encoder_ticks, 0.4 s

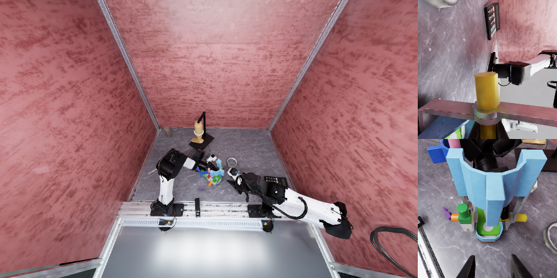R joints 66 40 33 -28 11 3, 140 -81 182, 51 65 -57, 81 -58 7, 33. L joints -30 116 48 19 75 -38, 232 -13 70, -33 -92 -19, -14 -15 98, 14. Camera -130 52 873, 64 0 -77, 1 -100 1
2795,2501,2421,1725,2170,2087,33,1711,3365,2594,2263,2907,1620,14

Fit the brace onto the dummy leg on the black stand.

2811,2513,2440,1761,2191,2118,34,1711,3365,2594,2263,2908,1620,0
